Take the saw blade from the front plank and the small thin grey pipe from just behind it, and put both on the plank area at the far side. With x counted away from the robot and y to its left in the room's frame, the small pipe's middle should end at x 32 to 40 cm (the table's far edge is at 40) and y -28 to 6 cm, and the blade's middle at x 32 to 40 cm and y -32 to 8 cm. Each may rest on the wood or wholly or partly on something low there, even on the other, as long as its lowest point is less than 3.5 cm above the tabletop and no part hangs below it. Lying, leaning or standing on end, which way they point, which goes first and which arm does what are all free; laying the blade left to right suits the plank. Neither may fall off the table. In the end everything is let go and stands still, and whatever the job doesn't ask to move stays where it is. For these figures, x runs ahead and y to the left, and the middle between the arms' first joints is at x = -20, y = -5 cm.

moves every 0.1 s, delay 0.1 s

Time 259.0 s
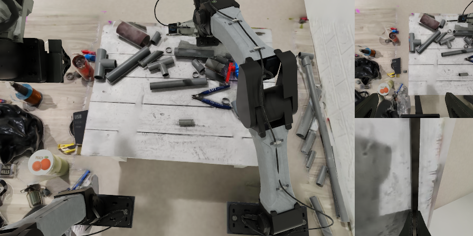C573 R525679375503591542500458591006 L440607311505588547600498495092

R503505498
R503505499
R503505498
R503505498
R503505498
R503505498
R503505498
R503505498
R503505498
R503505498
R503505498
R502505498
R502501498499500499514
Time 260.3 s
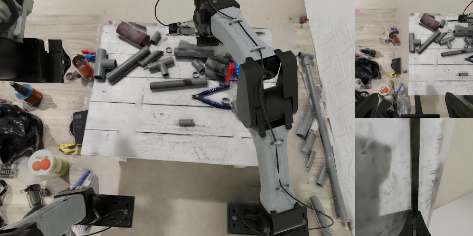C573 R525679375503591542500458591006 L440607311505588547600498495092

R502497498499500499513
R502490498499500499521
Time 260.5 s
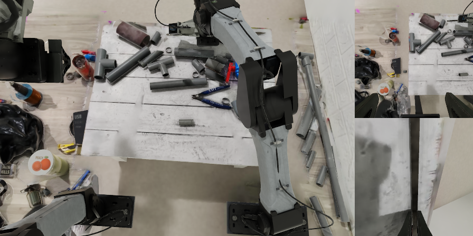C573 R525679376503590543500457590013 L440607311505588547600498495092

R502484496498500499512
R501472491498500499506
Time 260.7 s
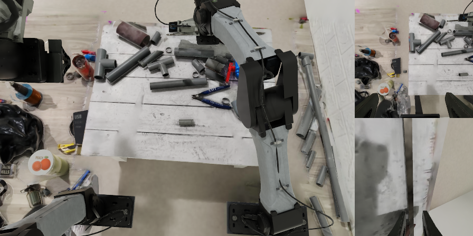C573 R526678376503590543500457590026 L440607311505588547600498495092

R499460489
R495444480499499501500
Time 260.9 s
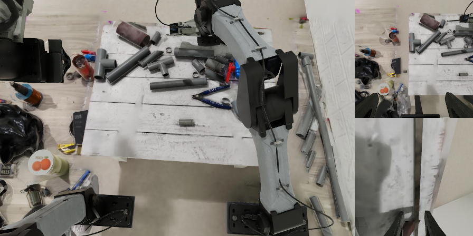C573 R527678373505592539499461592029 L440607311505588547600498495092

R491428472498499502500
R488429485503499504500
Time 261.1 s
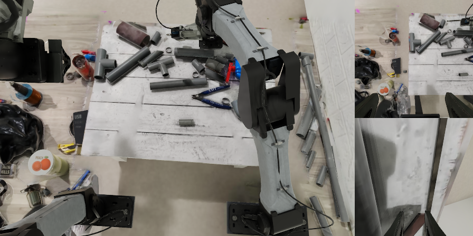C573 R529677366507595530498470595029 L440607311505588547600498495092

R481435489507499506500
R476447479505499506500
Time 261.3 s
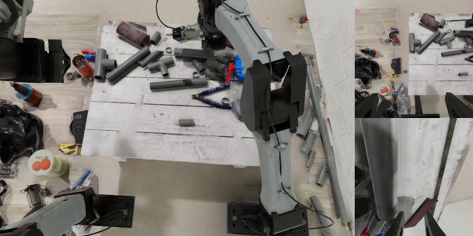C573 R529671363508596527498473596029 L440607311505588547600498495092

R475457465501499505500
R474465458498499505500
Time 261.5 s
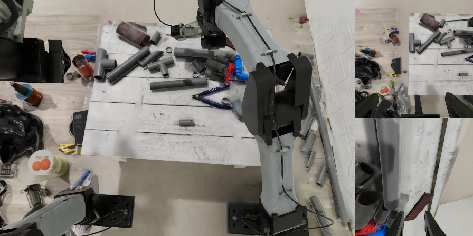C573 R528667360507596527497473596029 L440607311505588547600498495092

R476469457498500505500
R477471458498500505500
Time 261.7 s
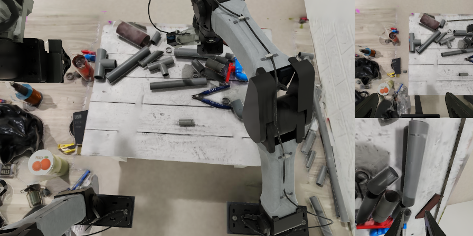C573 R525666353506597523496477597029 L440607311505588547600498495092

R477472457497500505507
R477472457497500505507
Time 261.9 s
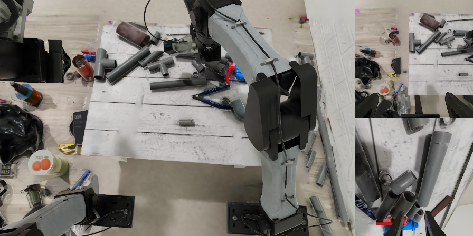C573 R523666346506598519495482598031 L440607311505588547600498495092

R477473457497501505500
R478474457497501505500
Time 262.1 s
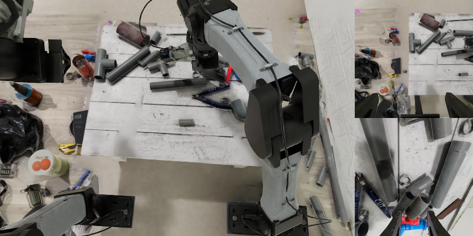C573 R521666339506599514494487599036 L440607311505588547600498495092

R477475457497501505500
R478476457497501506500
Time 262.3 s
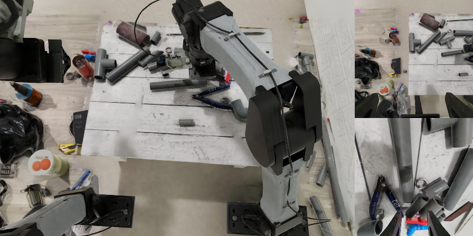C573 R519665332506599509494491599036 L440607311505588547600498495092

R478476456497501506506
R479477455496501505506
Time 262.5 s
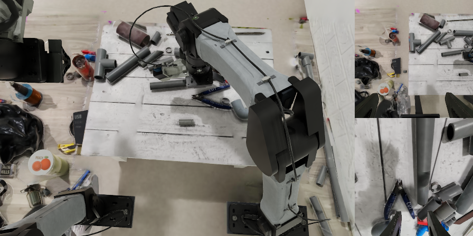C573 R517665325506600505493495600037 L440607311505588547600498495092

R479477456496501505500
R479484457498502505500
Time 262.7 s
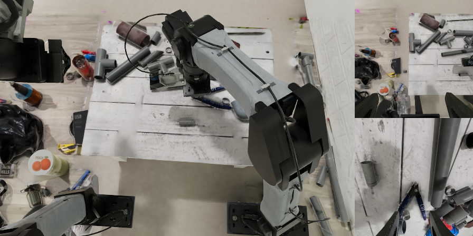C573 R515665318506600500493500600041 L440607311505588547600498495092

R480489460500502506500
R482491465501502505500
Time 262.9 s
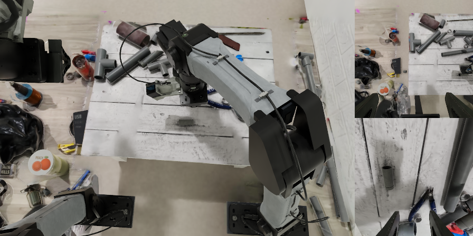C573 R513665310507600496492504600041 L440607311505588547600498495092

R483489476503503506500
R486492485504503506500
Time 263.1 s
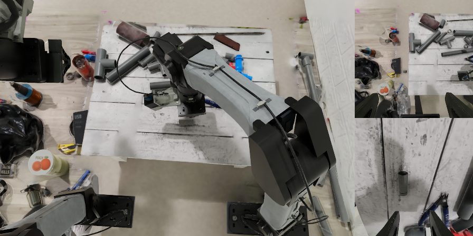C573 R512667305507600495492506600041 L440607311505588547600498495092

R488494492504502506500
R489495494504502505500
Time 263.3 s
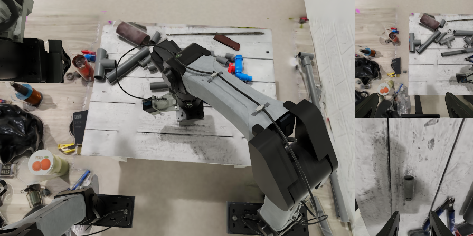C573 R511669303506600495493506600041 L440607311505588547600498495092

R489494496504501505500
R489493496504501505500
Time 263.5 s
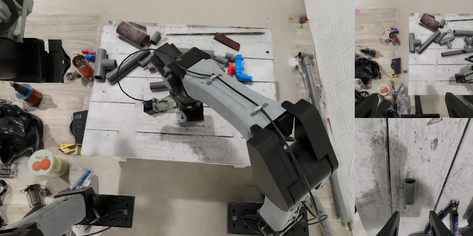C573 R511671302506600495494506600041 L440607311505588547600498495092

R489492497504501505500
R489491497504501504500
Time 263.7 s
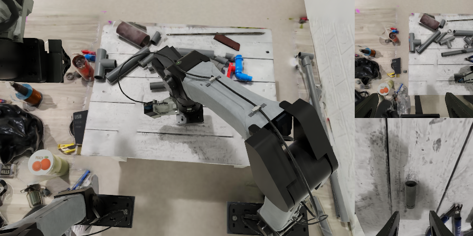C573 R511673302506600495494505600041 L440607311505588547600498495092

R488491497504501504500
R488491498504500505500
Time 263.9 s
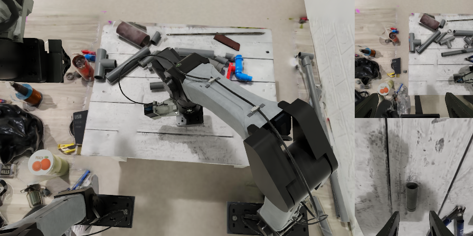C573 R511674301506600495494505600041 L440607311505588547600498495092

R490489498503500504500
R490487499503500504500
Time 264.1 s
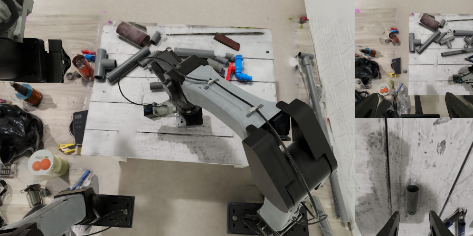C573 R511675301506600495494505600041 L440607311505588547600498495092

R490486499503500504500
R490486499503500504500
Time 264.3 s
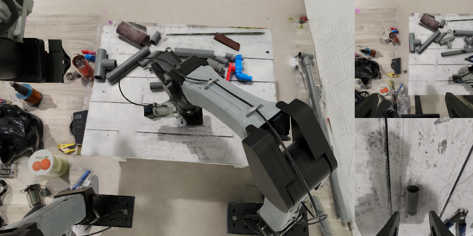C573 R511675301506600495494505600041 L440607311505588547600498495092

R490486499503500504500
R490486499503500504500
R490486500503500504500
R491486500503501504500
R493488501503501504500
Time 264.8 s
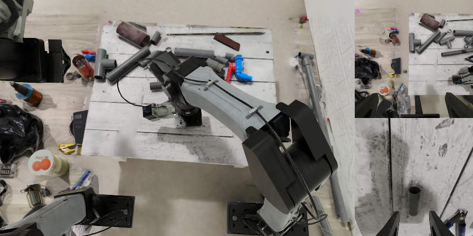C573 R510674300505600496494504600041 L440607311505588547600498495092

R494490502503501503500
R494490501502501503500
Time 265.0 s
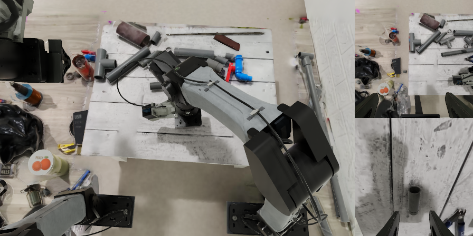C573 R510674300504600496494504600041 L440607311505588547600498495092

R495491501502500502500
R495491502502500502500
R495491502503500502500
R495491502503500502500
R495491502502500502500
R495491502502500502500
R495491502503501502500
R495491502503500503500
R496491502502500502500
R496491502502500502500
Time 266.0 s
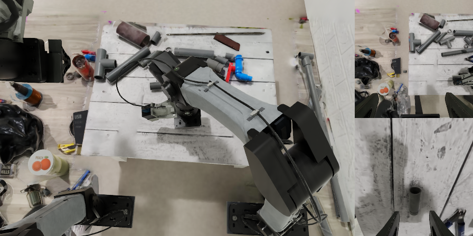C573 R509673300504600496494504600041 L440607311505588547600498495092

R496491502502500502500
R496491502502500502500
R496491502502500502500
R496492502502500502500
R496494501503501502500
R496497499502502502500
R497498497502502502500
R498501496501502502500
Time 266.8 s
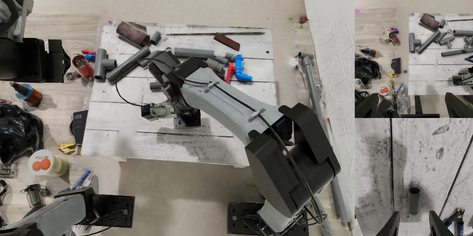C573 R509673300503600497495503600041 L440607311505588547600498495092

R498503496501502501500
R497502497501502501500
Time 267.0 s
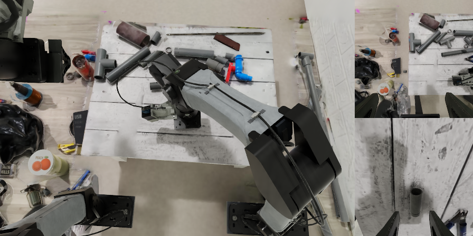C573 R509674299503600497496503600041 L440607311505588547600498495092

R497503498501503501500
R498505499501503501500
